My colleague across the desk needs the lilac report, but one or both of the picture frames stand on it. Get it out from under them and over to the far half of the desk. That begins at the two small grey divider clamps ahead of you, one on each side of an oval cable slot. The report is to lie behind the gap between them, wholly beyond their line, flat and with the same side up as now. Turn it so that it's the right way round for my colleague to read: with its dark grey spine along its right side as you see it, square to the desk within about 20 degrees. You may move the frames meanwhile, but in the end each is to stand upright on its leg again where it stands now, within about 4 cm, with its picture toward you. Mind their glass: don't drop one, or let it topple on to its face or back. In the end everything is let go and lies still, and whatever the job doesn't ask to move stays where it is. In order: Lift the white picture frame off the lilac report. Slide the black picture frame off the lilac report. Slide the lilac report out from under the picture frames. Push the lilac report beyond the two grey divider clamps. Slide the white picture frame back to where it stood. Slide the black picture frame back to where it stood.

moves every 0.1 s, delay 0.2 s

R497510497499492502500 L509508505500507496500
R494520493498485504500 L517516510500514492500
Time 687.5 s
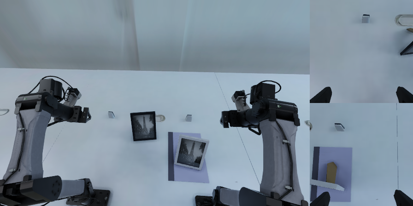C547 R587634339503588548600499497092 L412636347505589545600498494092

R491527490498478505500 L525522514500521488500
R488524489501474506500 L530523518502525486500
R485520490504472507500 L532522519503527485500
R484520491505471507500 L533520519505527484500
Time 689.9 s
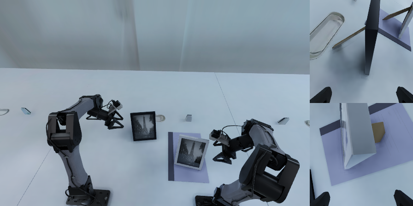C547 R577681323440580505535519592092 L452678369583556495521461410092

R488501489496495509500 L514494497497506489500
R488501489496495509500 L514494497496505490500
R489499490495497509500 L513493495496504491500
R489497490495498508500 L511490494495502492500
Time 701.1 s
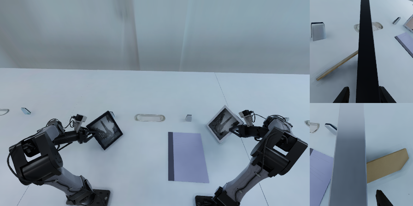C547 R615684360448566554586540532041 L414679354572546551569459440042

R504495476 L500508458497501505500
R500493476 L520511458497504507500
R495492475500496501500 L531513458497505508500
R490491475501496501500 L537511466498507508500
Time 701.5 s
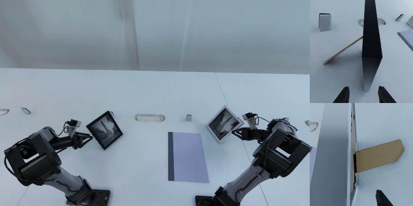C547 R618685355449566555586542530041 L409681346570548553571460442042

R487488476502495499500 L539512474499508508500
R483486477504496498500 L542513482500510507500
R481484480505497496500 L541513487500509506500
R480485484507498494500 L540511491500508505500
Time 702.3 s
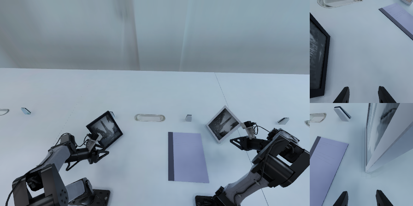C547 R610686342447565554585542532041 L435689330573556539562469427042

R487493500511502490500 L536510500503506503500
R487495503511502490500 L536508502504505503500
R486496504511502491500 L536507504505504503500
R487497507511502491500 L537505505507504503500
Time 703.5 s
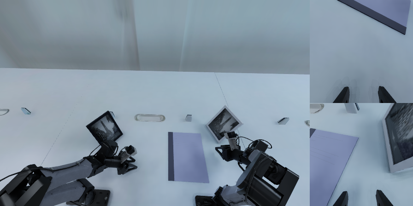C547 R592696337460564566591525532041 L473702316577562513533477409042

R499499521514503490500 L547492512514497494500
R500498522515503490500 L551487514516497492500
R500498522515503490500 L554485514516497491500
R500500522514503490500 L553488512514496492500
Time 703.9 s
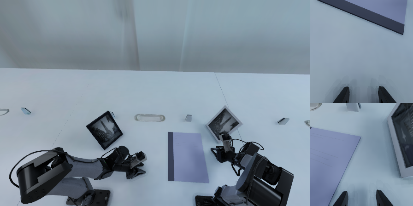C547 R587702339464561570593519532041 L486707311577564510526484405042

R500501521513503491500 L548489510512495492500
R504496520512503491500 L535490510510495493500
R505493520512503492500 L529491509508494494500
R506491520512502492500 L526493508507495495500
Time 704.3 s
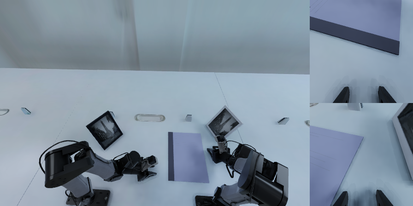C547 R584706340467559574594513532041 L500708310579560513522492403042

R503493517510502493500 L527494506506496495500
R503493515509502494500 L523494505506496495500
R503493513508502494500 L519495505505496496500
R504493511507502495500 L514495505504496497500
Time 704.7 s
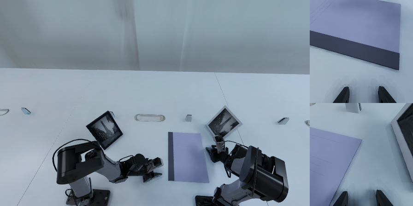C547 R584708343470556577595507532041 L508708310581556516521497402042

R504496510506501496500 L510498506503496498500
R504499508505501496500 L507501506502496498500
R503501507504501497500 L506503506502496498500
R502503505503501497500 L504505505501496499500
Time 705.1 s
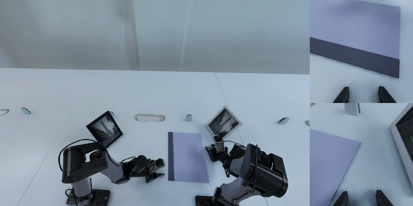C547 R584708345472554579595504531041 L511708309582554517521499402042

R501504503 L503506504501496500500
R501505502 L501508504500496501500
R501506500 L500508503500496501500
R501506499498502498500 L500508503500496502500
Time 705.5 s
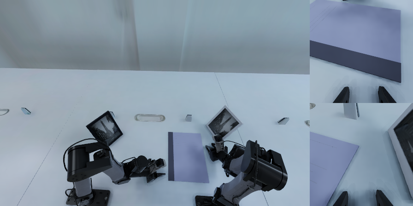C547 R584708346472551582595501532041 L512708310584552518521500402042

R501506499498502498500 L499508503499496502500
R501506498497502498500 L498508502499496503500
R501505498497502498500 L498508502499496503500
R500506498497502499500 L498508502499496503500
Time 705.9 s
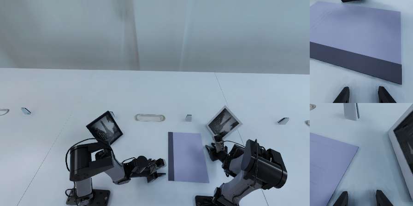C547 R584708347472550582595501532041 L512708310584550519521500402042

R500505498497502499500 L498507502499497503500
R501505498497501499500 L497508502499497503500
R501505497497501499500 L496507501499498503500
R501505497 L496507500499499503500
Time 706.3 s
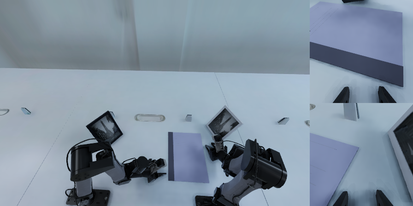C547 R584708347472550582595500532041 L513708311584550520523500403042

R502504498 L496507500499499503500
R502504498 L496506500499499503500
R502504498 L496506500
R501504498 L496506500
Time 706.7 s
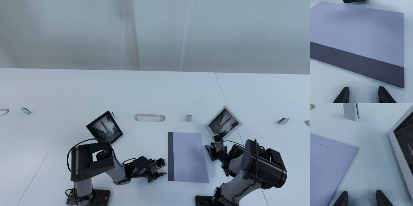C547 R584708347472550582595500532041 L513708311584550521524500403042

R501504498 L496506500
R502505498 L496506500
R502504498 L496506500
R501505497 L496506499
R501504497 L496506499
R502504498 L496506499
R500504498498501499460 L497505500499500502460
R498503498498501499460 L497504500499500502460
R496504498498500499481 L498504496498502502481
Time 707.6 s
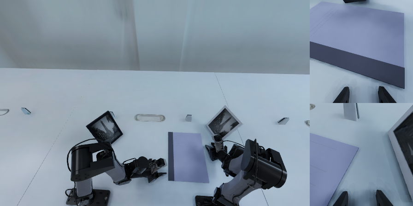C547 R584708347472550582595500532030 L513708311584550523526501403031

R494504498 L499504493498503502500
R489504497498499500500 L500504493498503502500
R484504497497498501500 L500504493498503502500
R480504496497497502500 L500504493498503502500
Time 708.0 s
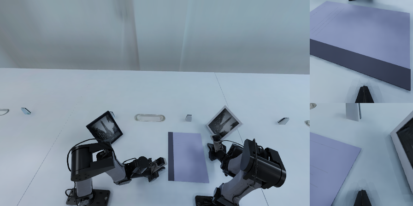C547 R582708348473550582594498533000 L513708312583550525528501404000

R476505495497496503500 L500505493498503502500
R476504497497495503500 L499505491498504502500
R477505500496495503500 L497505488499505502500
R476505502496495504500 L495505486499507502500
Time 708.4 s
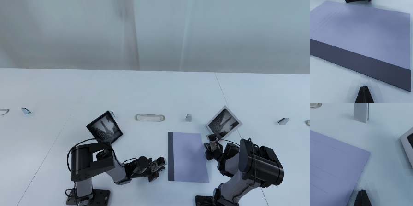C547 R577708348471550581593495536000 L513708313583550525528501404000

R475505504496495504500 L493505483499509502500
R474505506496495504500 L491505481499510502500
R475505506496495504500 L489505479499511502500
R475504506496495504500 L489504477499512502500
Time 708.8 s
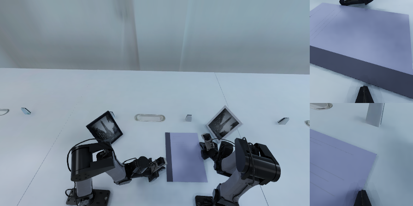C547 R570708350467550580591495541000 L513708313583550525528501404000

R475504506496495504500 L489504475499513502500
R474504506496495503500 L489504474499514502500
R473504506496495503500 L490504473499514502500
R473505505495494503500 L489504472499515502500
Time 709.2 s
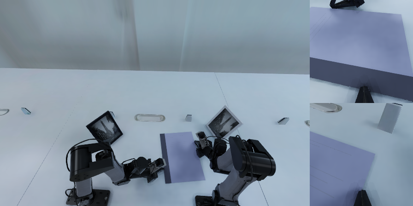C547 R563708353462550578589495546000 L512708311584550523526501403000

R473505504495494504500 L488504471499516502500
R472505504495493504500 L488504470499517502500
R472504503496493504500 L488504470499517502500
R472504503495493503500 L488504470498517502500
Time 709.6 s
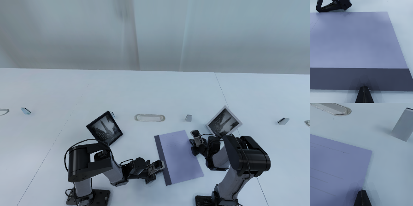C547 R555708355458550576586495551000 L510708308585550518521501402000

R472504502495492503500 L488504470498516502500
R472505502495492503500 L488504470498516502500
R471504502496491503500 L488504470498516502500
R471504502496490503500 L489504470499516502500
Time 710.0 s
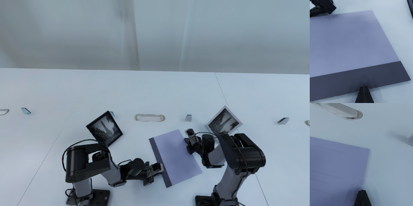C547 R547708357454551573583495556000 L508708305585550513514501401000

R471504501495490502500 L490503470499515501500
R470504500495489502500 L491504469499515501500
R469505499495488502500 L493504468498515501500
R469505498495487502500 L494504469498515502500
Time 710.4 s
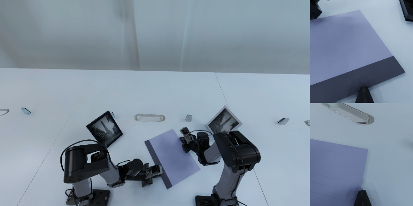C547 R540708359448551569578495562000 L507708302586550508509502400000

R469505497496486502500 L495504469498514502500
R469505495495484502500 L495505469498513502500
R468505494495483502500 L497505470498513502500
R467505493495481502500 L499505473498511502500
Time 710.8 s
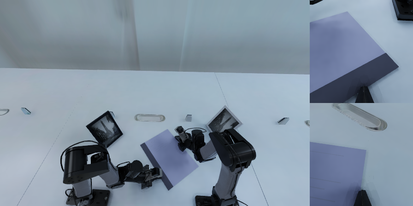C547 R533708360444551565574496567000 L507708299586550505505502400000

R467505492496480502500 L500505476498509502500
R467505491496479502500 L504504479498507502500
R467504491496478501500 L507504483498504502500
R467505491495477501500 L511504489498501502500
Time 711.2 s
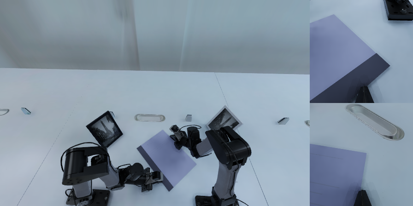C547 R524708362435551557564496577000 L508708295586550501500502400000

R468505491495476501500 L514504493499498502500
R469505492495474501500 L516504499499494502500
R469505492495474501500 L517504504499491502500
R471505492495473501500 L518504509499489502500
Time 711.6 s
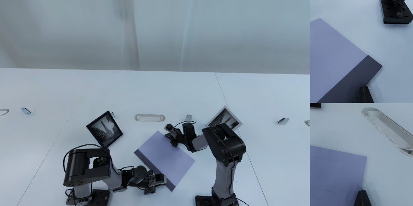C547 R516708364427551545550495586000 L513708292586550500500501400000

R472505490495474501500 L517504514500487502500
R475505490494475501500 L516504517500487502500
R477505490494476501500 L515504519500488502500
R479505491494477502500 L513504521500490502500
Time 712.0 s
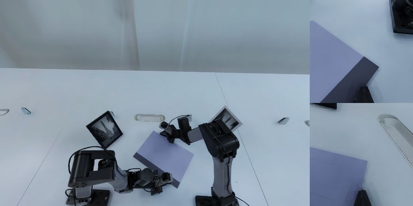C547 R509708367421552531534495594000 L519708293586550507509500400000

R480505492494478502500 L512504523500491502500
R482505492494479502500 L511504522500493502500
R483505493494480501500 L510504526500493502500
R485506493494482501500 L508504528501492502500
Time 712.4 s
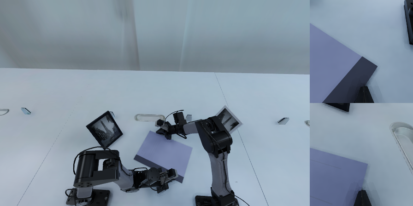C547 R502708369416553516515495599000 L525708298585551516519499402000

R485506493494483501500 L507504529501492502500
R486506494494483501500 L506504529501492502500
R487505495494484501500 L505504530501492502500
R487506495494484501500 L504505531501491502500
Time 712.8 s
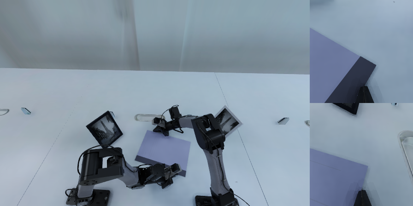C547 R497708373415553501498495600000 L531708305583551522526499403000

R489506495494485501500 L503505531500491502500
R492501494494489501500 L500500526500494502500
R495497491494493501500 L498496521500496502500
R498486493494496501500 L497484511
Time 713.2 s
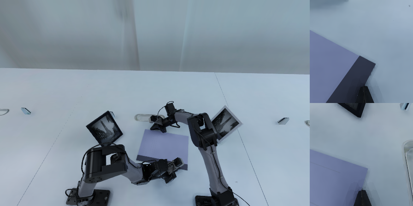C547 R493708376416553491486496599000 L534708311582551527532499405000

R497475497495497502500 L497473504
R497475500497497503500 L497474503
R496478501498497505500 L501474503502500497500
R496483501499498505500 L506475503503501494500
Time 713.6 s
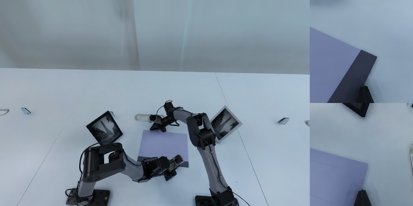C547 R492708375418556485482500598000 L533708315578555529536500407000

R496485501500498506500 L508474503503501492500
R495485502501498506500 L509473504503501492500
R495485502501498506500 L509473504503501492500
R495485503501498506500 L509475503503501492500
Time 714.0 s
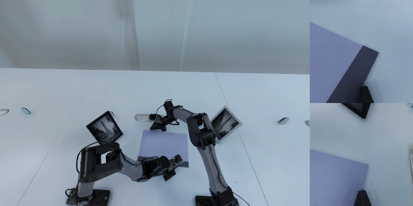C547 R492706374419557484482502598000 L531708314575559530536500407000

R495487502500498506500 L510475504503501491500
R497492500499499505500 L510476504503501491500
R499498498498499503500 L510478504503501491500
R501501499 L510482502503501492500
